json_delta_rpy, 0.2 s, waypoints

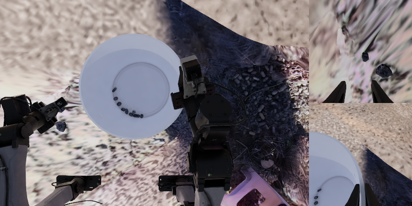R 474 -184 389, 81 20 -55, 27 -96 3, 10. L 334 300 110, 17 1 -99, -81 -57 -15, 41. Camera 428 -104 948, -7 -1 -100, 0 -100 1

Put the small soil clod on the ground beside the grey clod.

{"right": {"position": {"x": 7.2, "y": 7.1, "z": 2.8}, "rotation": {"roll": 1.6, "pitch": 0.0, "yaw": 5.5}, "grip": 0.00}, "left": {"position": {"x": 0.2, "y": 0.2, "z": 3.3}, "rotation": {"roll": 0.2, "pitch": -0.1, "yaw": 0.0}}}
